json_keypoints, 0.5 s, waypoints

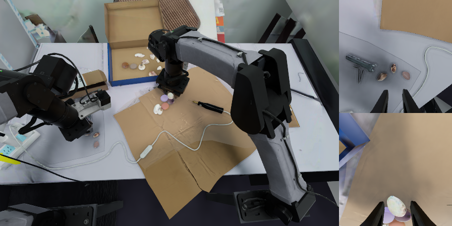R 399 -43 22, 0 1 -100, -49 -87 -1, 39. L 250 231 85, 7 -9 -99, -81 -59 0, 22. Camera 61 7 564, 42 -6 -90, -7 -100 3
{"right": {"points": [398.4, -43.9, 142.3, 413.2, -17.3, 22.6, 384.1, -68.8, 22.1]}, "left": {"points": [242.2, 242.0, 204.4, 233.3, 218.5, 85.2, 267.2, 243.4, 85.1]}}

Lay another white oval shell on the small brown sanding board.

{"right": {"points": [396.5, -43.3, 138.0, 412.0, -16.4, 18.3, 383.1, -68.9, 17.7]}, "left": {"points": [243.2, 241.6, 208.7, 233.9, 218.4, 89.5, 268.1, 243.2, 89.5]}}
